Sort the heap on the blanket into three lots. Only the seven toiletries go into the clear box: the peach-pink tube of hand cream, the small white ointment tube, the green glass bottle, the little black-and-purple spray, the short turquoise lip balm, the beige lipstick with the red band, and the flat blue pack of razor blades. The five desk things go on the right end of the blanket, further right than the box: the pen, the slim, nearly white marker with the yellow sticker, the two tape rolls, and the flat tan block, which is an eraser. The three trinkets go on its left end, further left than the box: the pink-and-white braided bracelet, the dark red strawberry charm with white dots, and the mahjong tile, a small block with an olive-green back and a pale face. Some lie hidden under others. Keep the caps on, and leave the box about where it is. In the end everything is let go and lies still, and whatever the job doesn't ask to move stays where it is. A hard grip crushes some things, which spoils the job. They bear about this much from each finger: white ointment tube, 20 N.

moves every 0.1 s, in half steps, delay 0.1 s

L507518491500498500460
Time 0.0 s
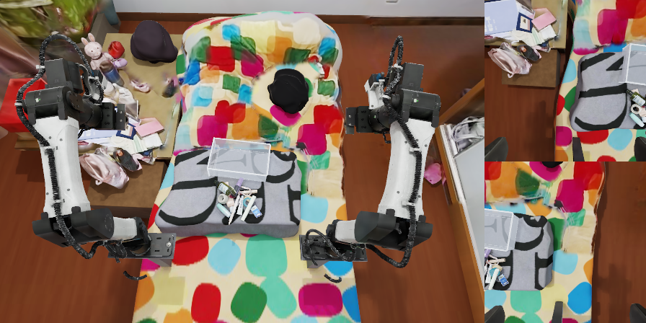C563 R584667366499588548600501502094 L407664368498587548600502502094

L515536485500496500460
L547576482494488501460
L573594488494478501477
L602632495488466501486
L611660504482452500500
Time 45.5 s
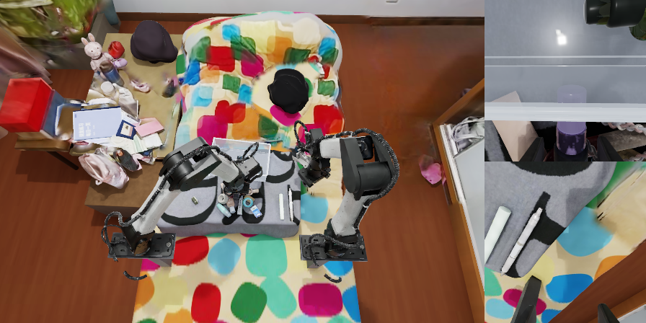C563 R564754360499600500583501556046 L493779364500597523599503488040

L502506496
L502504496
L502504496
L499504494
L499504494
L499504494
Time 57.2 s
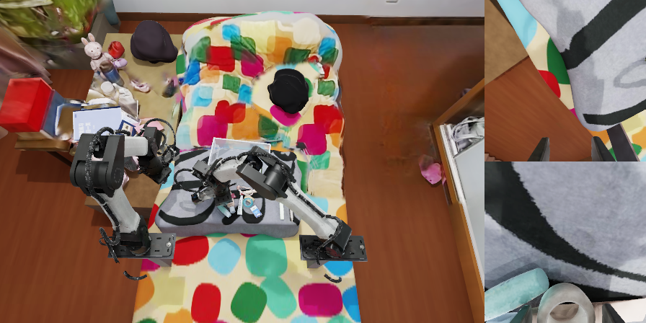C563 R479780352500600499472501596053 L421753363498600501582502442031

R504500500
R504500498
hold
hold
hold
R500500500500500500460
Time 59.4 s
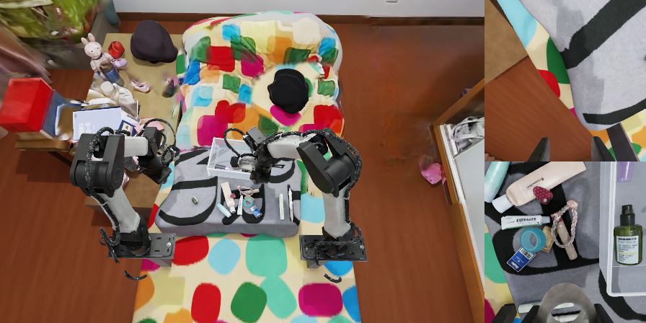C563 R513751362482598499518505598039 L421753363498600500582501442031

R625528616538576549490
R620562614540572543490
R579574605541552535490
R547580596540536527490
R508562590540518519490
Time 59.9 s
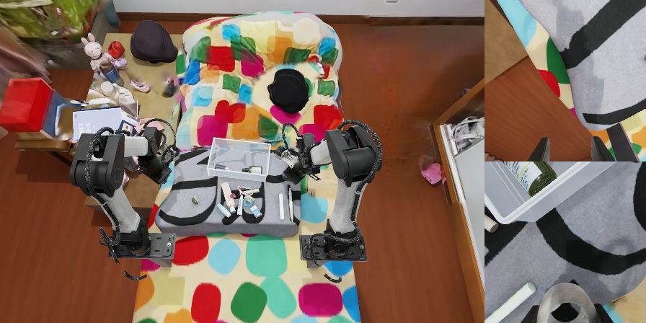C563 R546767372468593520568508573039 L421753363498600500582501442031

R490546587539508515490
R485528576533502511490
R488518565529502510490
R489500561524502504490
R491494557522500498490
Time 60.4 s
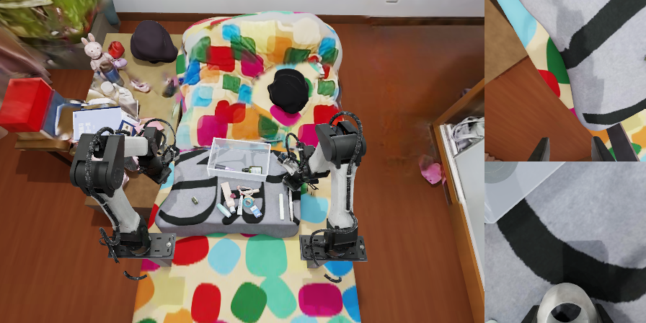C563 R547781374465590525571508570039 L421753363498600500582501442031

R494494551520502496490
R500494546518502496490
R500492544518502496490
R500492542516502497490
R500492542516502497490
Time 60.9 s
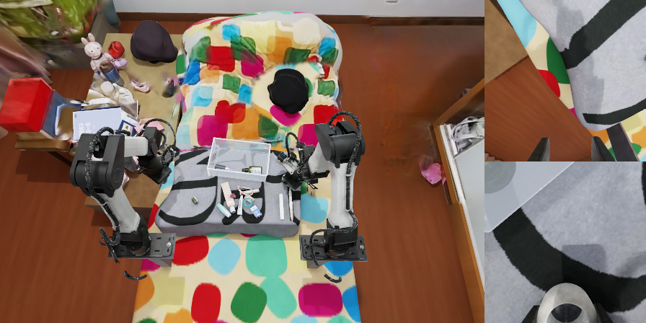C563 R546782376464589527571507570039 L421753363498600500582501442031

R500492542516502497490
R499492538516502497490
R498492528512502497490
R498492518508500499490
R497492512
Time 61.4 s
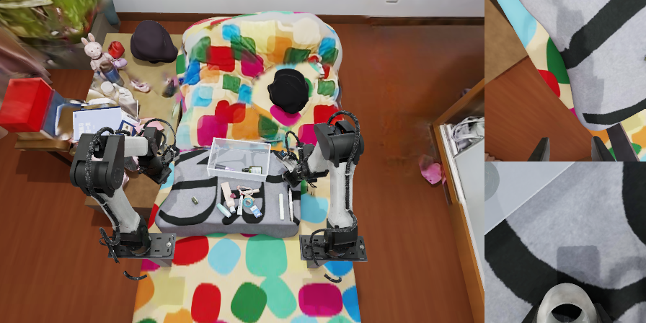C563 R547782380466588532572502570039 L421753363498600500582501442031

R497492510
R497494506
R496494504
R496494502
R498496502
R498496502
R498496502
R496496502
R498496502
R498496502
R498496502
R498496500
R498496502
R498496500
R498496502500500502516 L500500500500500500507
R498496500500500500516 L500500500500500500507
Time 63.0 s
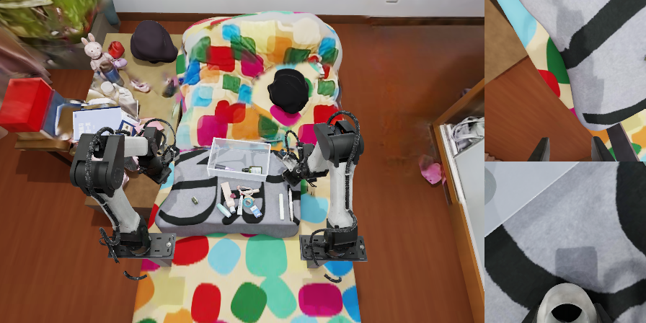C563 R547781381466588533572501570039 L421753363498600500582501442032

R498498502500500500515
hold
hold
hold
R501472506502500500500 L507508489498502500500
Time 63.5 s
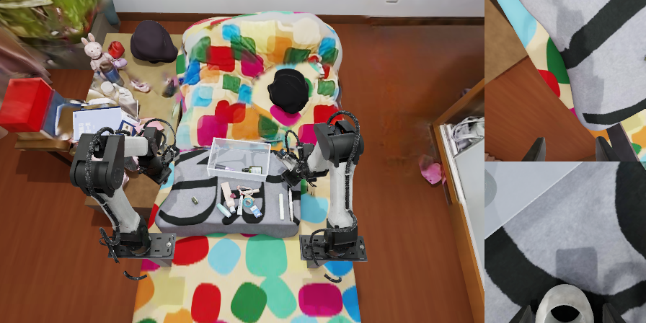C563 R546781381466588534571501570053 L421753363498600500582501442037

R499444512506502499500 L514518479494504501500
R522410500493508491500 L550528480496514500500
R546392478478514482500 L586534491500522498500
R582394445451522466500 L639540504505532494500
R606402427434530454500 L672542515509534487500
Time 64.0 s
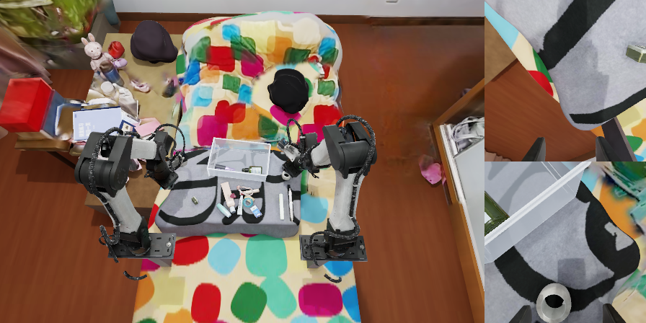C563 R547764386467587537572497569053 L429757358497600496575500434037

R618452407417532449500 L690542518511534485500
R618498381407532448500 L699540525510532481500
R594530375416526459500 L694536517507532483500
R570538385431518470500 L687534502501532486500
R541534422456510478500 L668528495497530488500
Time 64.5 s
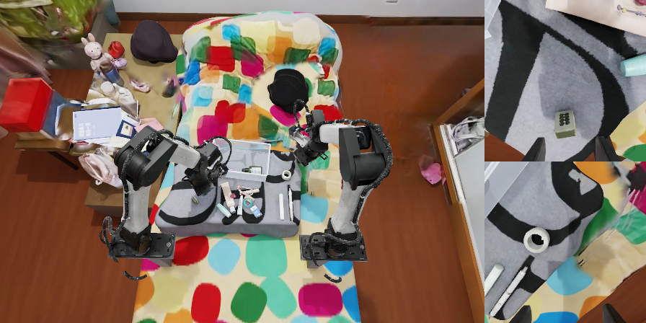C563 R560751381490599512581501559053 L464765356498600498551499414037

R523526466479504484500 L652526491495526490500
R517522484489504487500 L600518491494516495500
R517522484489504489500 L556514493494508497500
R517522484489504489500 L519510492492502499500
R517522482489504489500 L512510495492498499500
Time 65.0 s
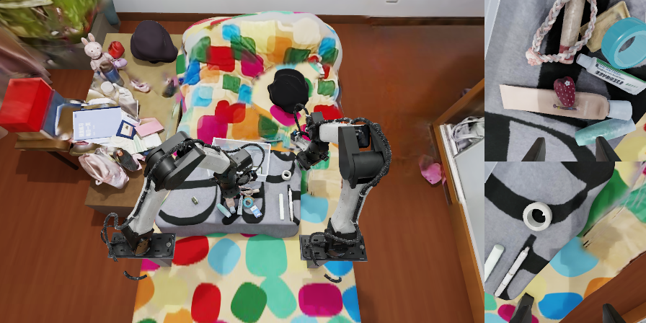C563 R562752377494600505581502558053 L486768355502600499536499407037

R517522482489504489500 L521510512502500496500
R515522483489504489500 L531512527510500495500
R513520485489504491500 L531510527510500495500
R509512489492502495500 L528510526509500493500
R505504492496502496500 L524508522507500493500
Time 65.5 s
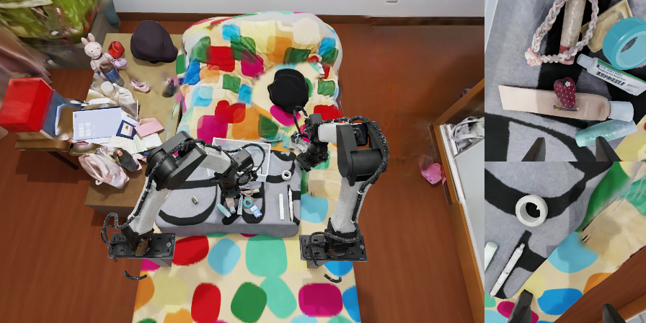C563 R564754376498600502582501557053 L487769356501600499536499407037

R503500492 L524508520507500493500
R501498492 L522508518507500493500
R499500492 L522508518505500494500
R499500494 L519506516506500495500
L515504511
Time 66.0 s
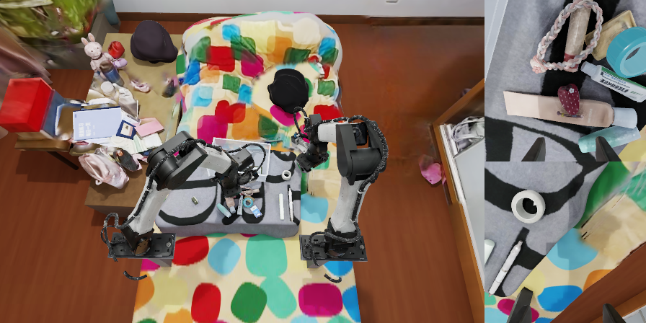C563 R564755375499600500583500556053 L488769357502600501536500407037

L511500507
L506500501
hold
hold
hold
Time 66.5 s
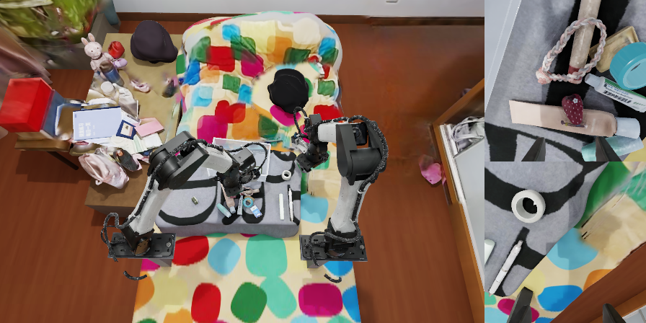C563 R564755375499600500583501556053 L490770358504600503536501407037

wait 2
L500508502500500498500
L504518504
L508534505503500494500
L511546507505500492500
L510550503503498490500
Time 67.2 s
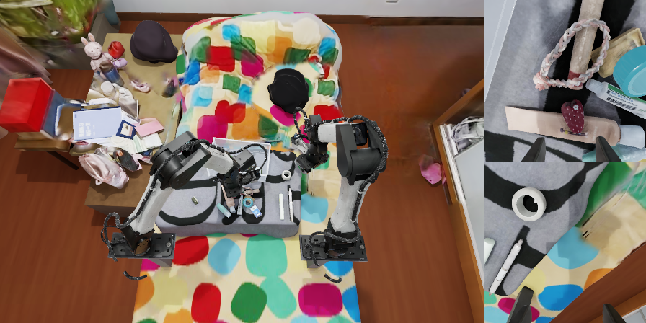C563 R564755375499600500583501556053 L490773359504600503536501407037

L504554496501498492500
R500496502 L495548488497500494500
L490540483
L493524487
L495514490498500498500
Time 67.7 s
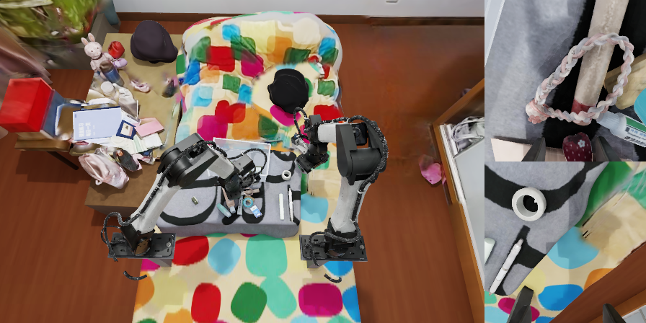C563 R564755375499600500583501556053 L491782360507600506537503407037

L495508490
L493506491
L493506489
L493506489
L491506489
L491506489
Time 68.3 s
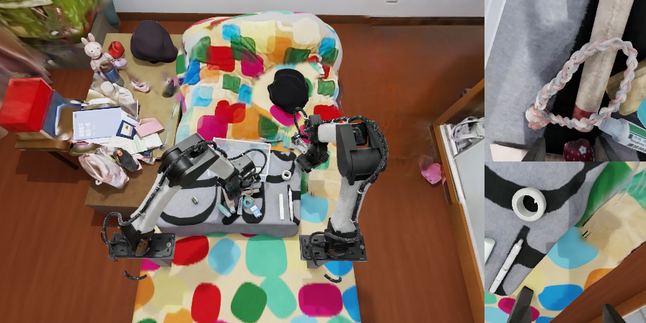C563 R564755375499600500583501556053 L492782360508599506537503407037

L491506489
L495504490
L497502494
L500500496
hold
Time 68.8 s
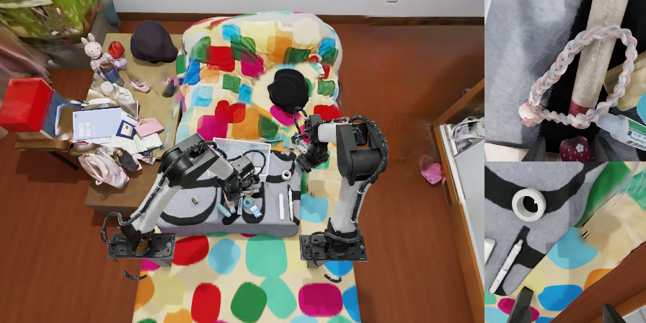C563 R564755375499600500583501556053 L491783359508600505537502407037

hold
hold
hold
L498500500500500500463
L498500500500500500463
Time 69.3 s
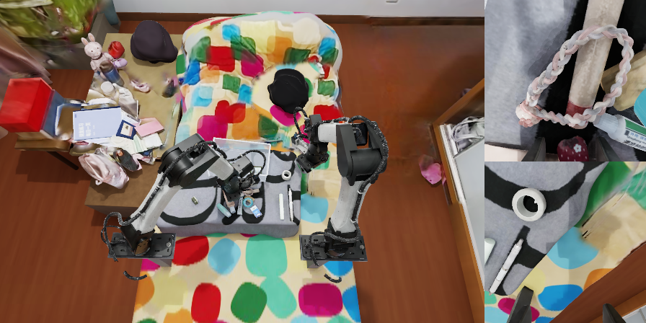C563 R564755375499600500583501556053 L491783359508600505537501407028

L500500500500500500482
L500500502500500500482
L500500502500500500482
L507470507504500498490
L515442513505500494490
L507410507504500496490
L496380502
L471368509507490485490
L445378513512482473490
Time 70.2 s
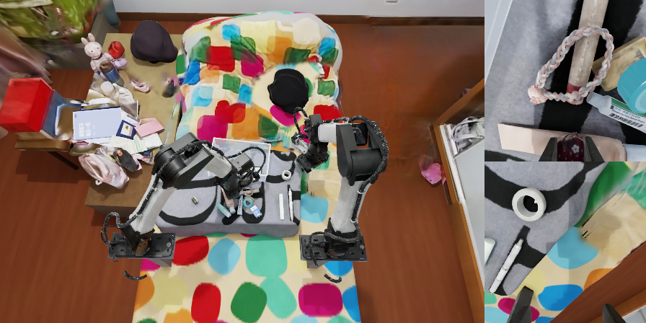C563 R564755375499600500583501556053 L491774359510599506537502407019

L391414514517472460490
L363442522528464449490
L350466529539462442490
L357472543551466441490
L380496553558474447490
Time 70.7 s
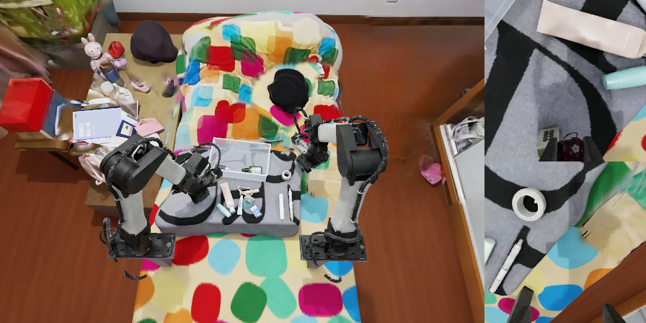C563 R564755375499600500583501556053 L457766352524596513560496420019

L399516559560480455490
L448528571557496467490
L481528580554506477490
L512510587553514485490
L517504581543514490490
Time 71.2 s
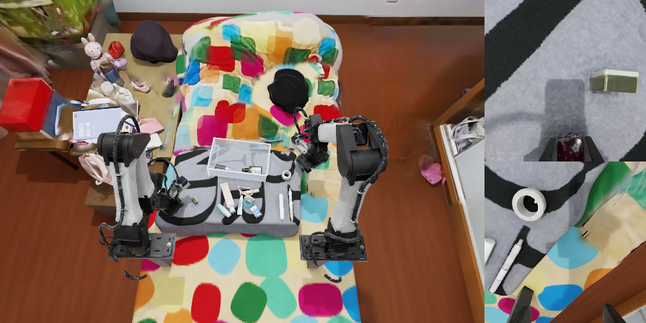C563 R564755375499600500583501556053 L436778348536589528575490435019

L510498563532510497490
L504498544522508502490
L503494532516506503490
L502494526514504503490
L500492526512504503490
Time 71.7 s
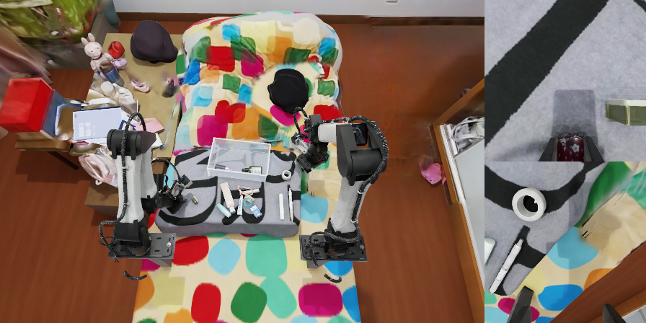C563 R564755375499600500583501556053 L438781354540584536572496430019

L498492526512502503490
L498492526512502503490
L500492526512502503490
L498494524510502503490
L498496518508502503490
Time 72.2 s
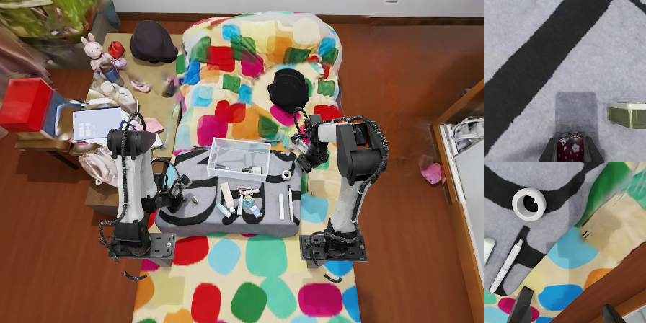C563 R564755375499600500583501556053 L438781355540584537571497430019

L499496512506502501490
L499496508
L498498504
hold
hold
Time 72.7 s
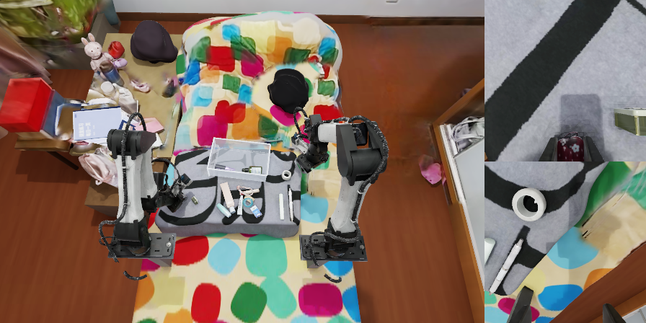C563 R564755375499600500583501556053 L438780357540583540570500429019

hold
hold
L502500500500500500516
L502500500500500500516
L500500500500500500514
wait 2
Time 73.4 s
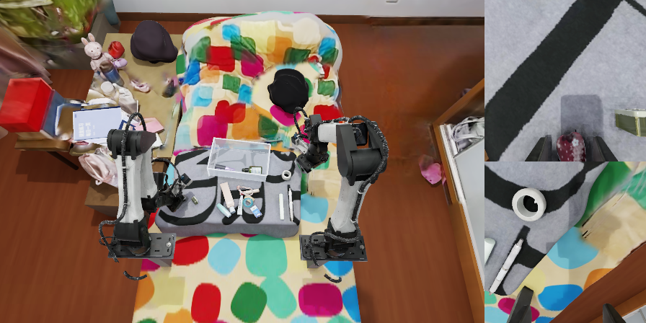C563 R564755375499600500583501556053 L438780357540582540570501429034

hold
L502480502
L503460506502498500500
L516430497496486502500
L530414473486474505500
L579430457471442509500
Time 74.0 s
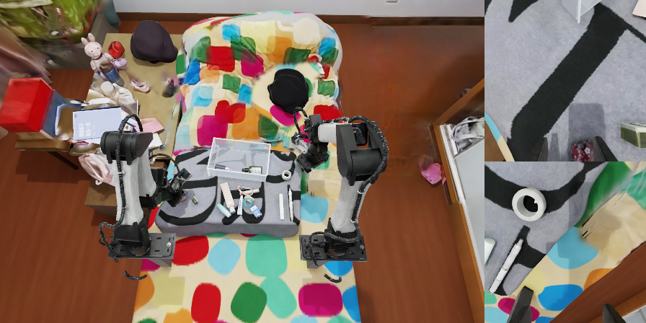C563 R564755375499600500583501556053 L440771361539580546571506430034

L607456459459408512500
L614504450443372519500
L595532456438342529500
L588544450433330532500
L599552433428330530500
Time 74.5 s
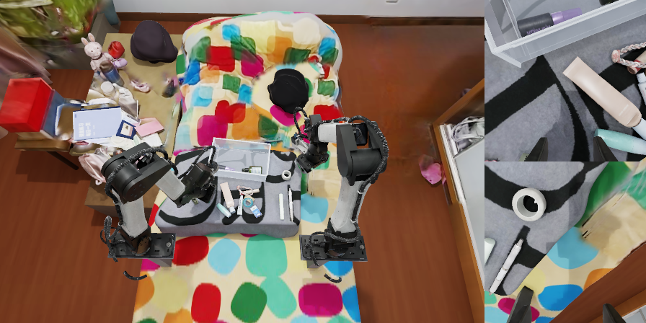C563 R564755375499600500583501556053 L470762357525588541590494457034

L566556428438352529500
L524554436450374530500
L486540451468408527500
L455526468482442522500
L448514484496466520500
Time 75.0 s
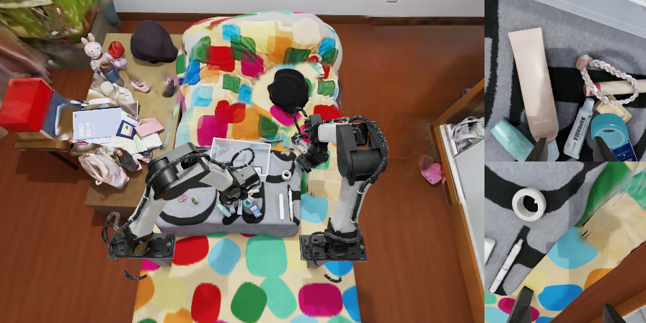C563 R564755375499600500583501556053 L491769352502597523598494519034

L464508501506480518500
L468506505506488518500
L468508503504492518500
L470506501503494516500
L472506498501494516500
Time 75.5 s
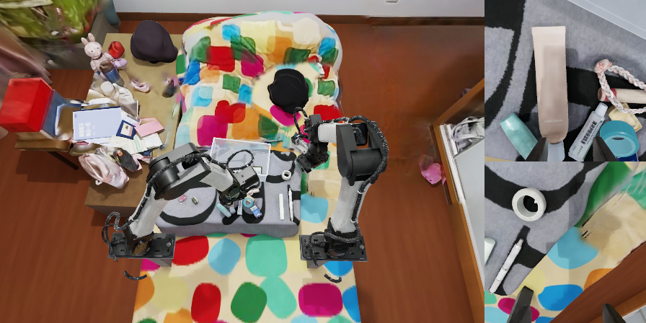C563 R564755375499600500583501556053 L488769352498597523596495528034

L472506498501494516500
L472506498499494514500
L474506496499496514500
L480504496499496510500
L488502497499498506500
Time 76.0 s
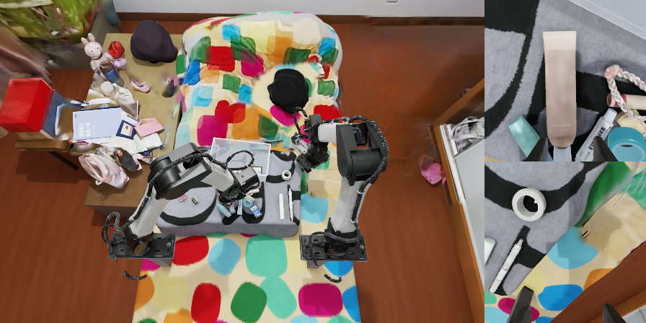C563 R564755375499600500583501556053 L486770352493597524595499530034

L494500499
hold
hold
hold
hold
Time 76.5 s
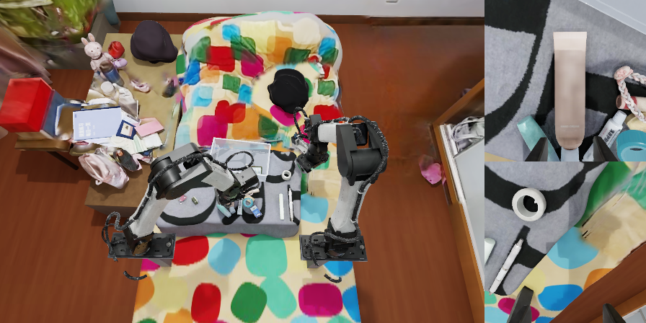C563 R564755375499600500583501556053 L485770351490597524595502531034

L504508502502500498510
L506518503502500498511
L508534505502500496506
L513544511503500494500
L515546515505500492500
L516542519505500492500
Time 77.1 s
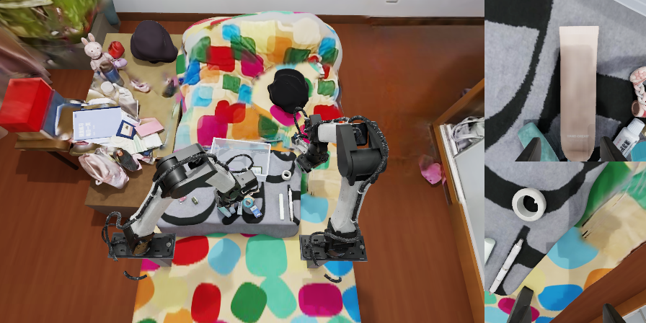C563 R564755375499600500583501556053 L483776351488597522595505531044

L516534521505500492500
L514526521505500492500
L512516517505500492500
L509510509503502494500
L511506507504502496500
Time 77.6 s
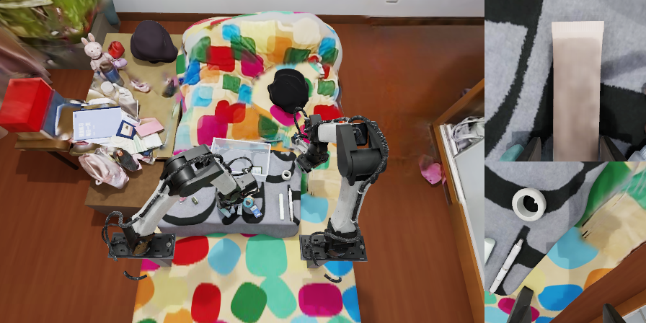C563 R564755375499600500583501556053 L483782351488597522595504532044

L509504507504502496500
L509504507
L509502507504502496500
L509502507504502496500
L509502507504502496500
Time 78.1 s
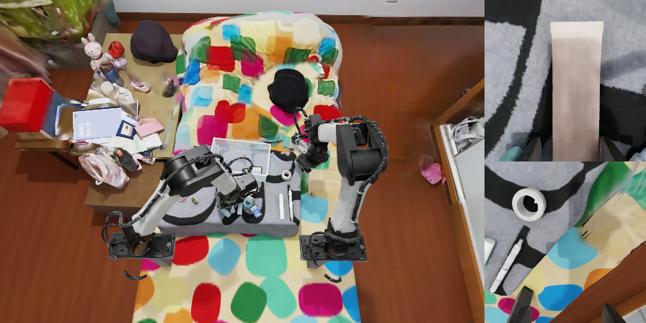C563 R564755375499600500583501556053 L484782352489597523595504532044

L508502505
L504502504
hold
hold
hold
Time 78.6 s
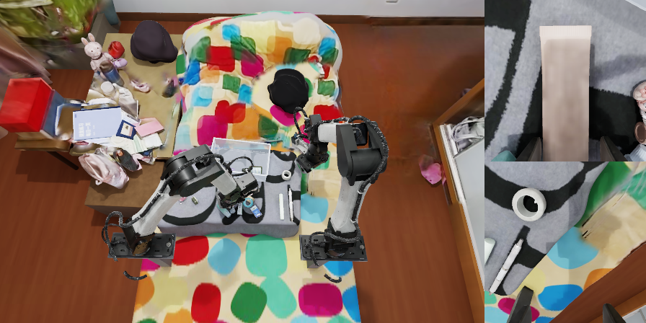C563 R564755375499600500583501556053 L485782353491597524595501532044

L496502498
L496502496
L496502496
L496500498
L496500498
L496500498
L496500498
L496500498498500500460
L496500498498500500460
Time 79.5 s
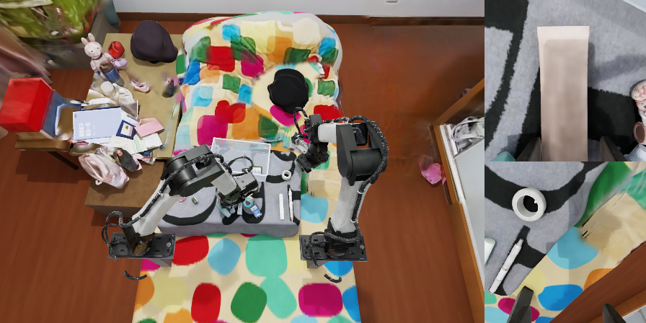C563 R564755375499600500583501556053 L485782353491597524595501531035

L498500498498500500476
L496502496498500500476
L498500498498500500476
L498500498
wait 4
L506478501500500496490
L512454505501500494490
L508420503
L508388501502500496490
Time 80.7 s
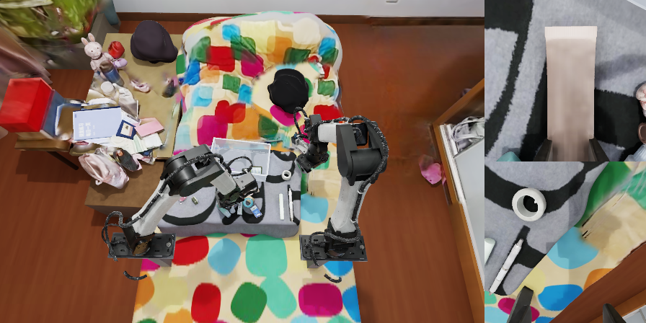C563 R564755375499600500583501556053 L484781352490597524595502531025

L507364507500504498490
L499360510498508502490
L491382533495536508490
L495398561493560513490
L514438593495596512490
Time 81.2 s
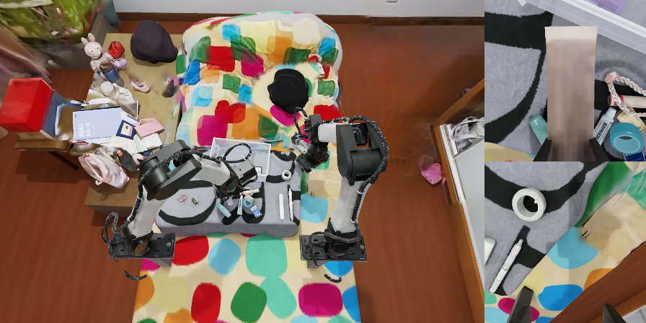C563 R564755375499600500583501556053 L484762354491597524596502527025

L530470612497624512490
L537484619503644512490
L537496621505654516490
L541510629515660515490
L553516642525662508490
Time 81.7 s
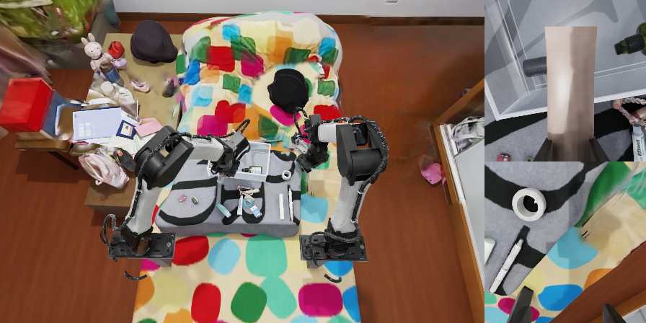C563 R564755375499600500583501556053 L482758377497597524589514456025

L557538648530662503490
L555558646534660501490
L551568624532640497490
L549568602528620494490
L550546570521584490490
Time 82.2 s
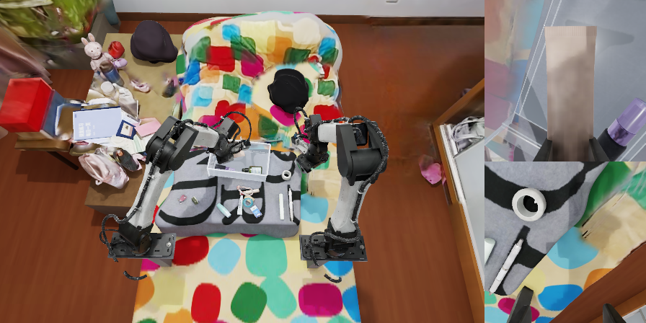C563 R564755375499600500583501556053 L482773400512596526523523405025

L555528549517556486490
L553508530515534489490
L546510518511520493490
L539508511509514493490
L533508513507510493490
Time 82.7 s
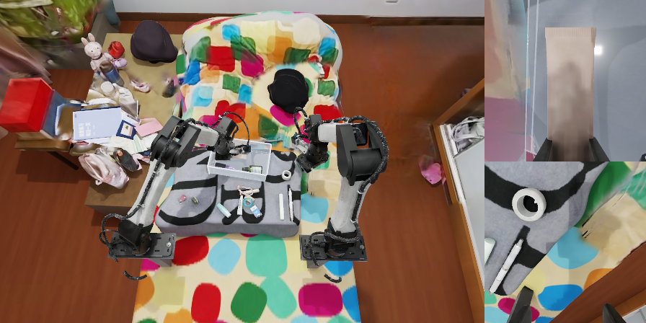C563 R564755375499600500583501556053 L484779406518595526497527404025

L533508511507508491490
L533508511507508491490
L533510509507508491490
L533508509507506491490
L531508507505506494490
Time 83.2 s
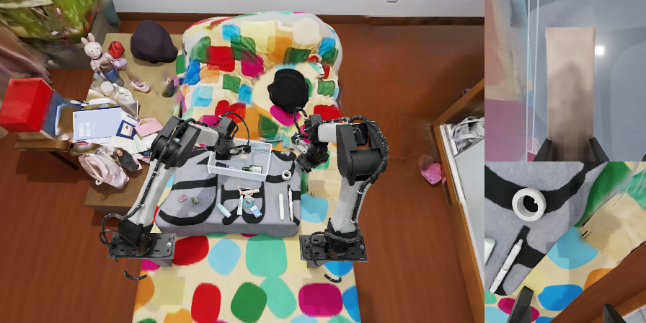C563 R564755375499600500583501556053 L485779407519594527496528404025

L526508504503504494490
L522508500501504494490
L518508496
L518508496
L518508496
L516508497
L518508496
L518508496
L516508497
L518506496
L518508496
L516508497
R498500500498500502481 L516508495500502496514
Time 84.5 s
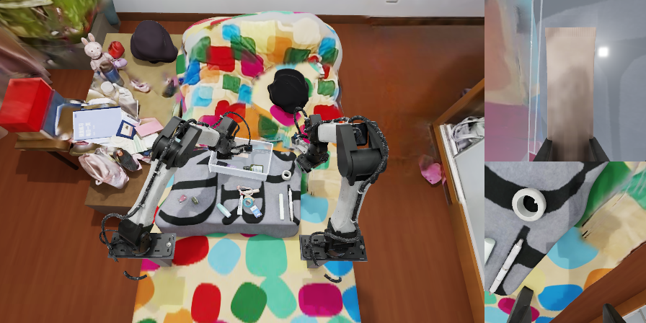C563 R564755375499600500583501556054 L486779408520594529495530405025

R496500500498500504481 L516508497500502496508
R496502498498500502490 L522466500503502492507
R496504496 L522416502507502491500
R488512481494498503500 L501376484501496494500
R483520469492498503500 L481350462496492500500
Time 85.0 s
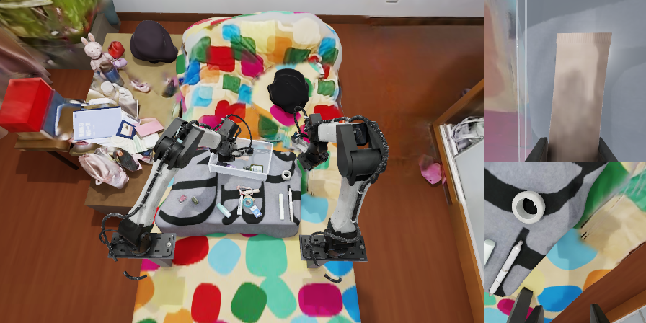C563 R564754376499600501583500556035 L488781406521594528493530405034

R442530453492496501500 L437328447490472505500
R404540436492494501500 L396328437487452507500
R361548424494492501500 L350366411477430512500
R345550423498496500500 L320404391471416517500
R331550432502500502500 L301442379468406519500
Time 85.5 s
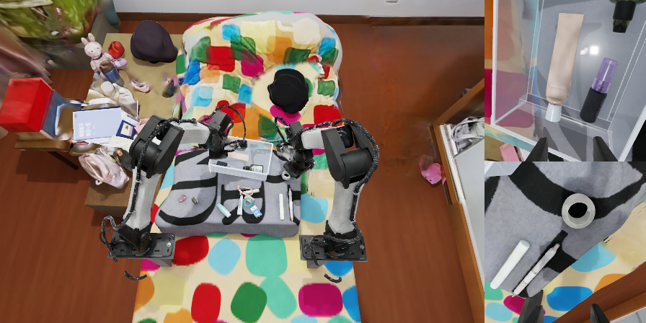C563 R552757369500600498578501562035 L480758397518595526504526404034

R326554437502504504500 L300464369465402517500
R335558428496506498500 L318468365465402509500
R339552430494508497500 L334468364464402499500
R339546428496508496500 L355472378470408497500
R347546421494508495500 L374478389471416494500
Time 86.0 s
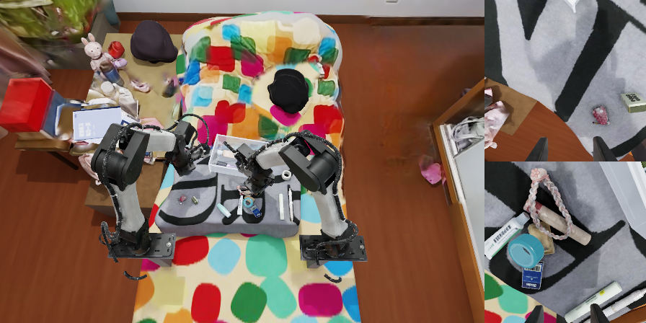C563 R511764355500600500570500571035 L441754372500600507559506419034

R366544417491508491500 L419484425483440493500
R383542422491506489500 L452486456493458493500
R433536442491510487500 L481488486500480500500
R474534460491512487500 L490488505503490508500
R514532475489512485500 L495486508503494508500
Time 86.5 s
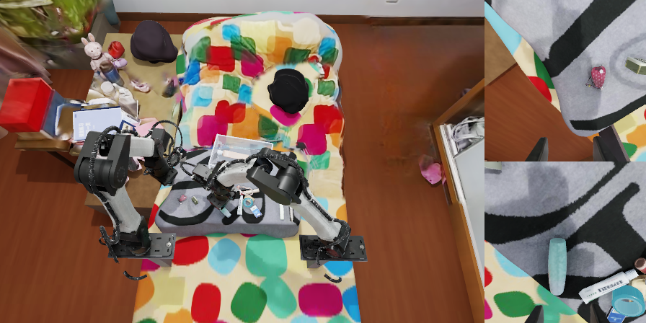C563 R480767343497600502568501574035 L427755362502600499580498439034

R527532484491510485500 L491486507503494508500
R511534489495506492500 L488484505503492508500
R495536494500504498500 L488484503503492508500
R494536497 L488484503503492508500
R498536496 L488484503503492506500
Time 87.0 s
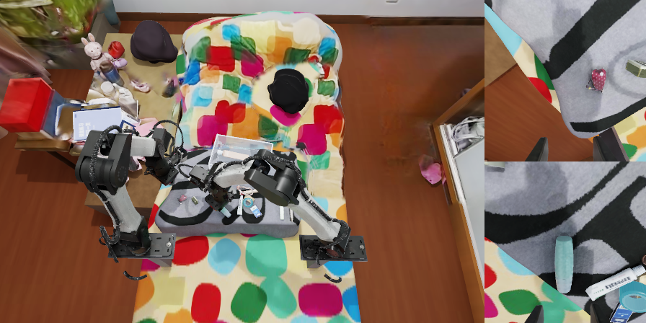C563 R480767342499600501570500572035 L428755362501600499580498440034

R499534494 L490484503503494506500
R501532494 L492484503
R501532494 L494486499
R501532494 L498488496
R501528494 L498490496
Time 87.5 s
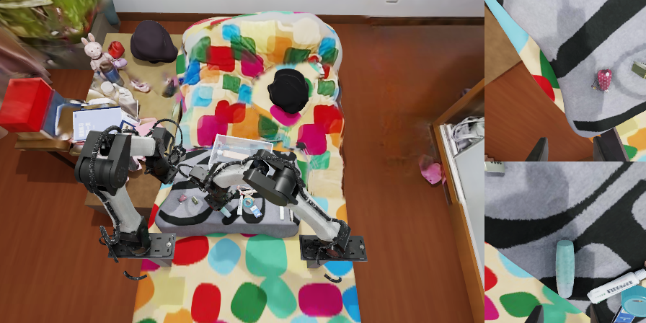C563 R479769342499600501571500571035 L426754363499600500581501442034

R499516494 L499496494
R498504496 L500500496
hold
hold
hold
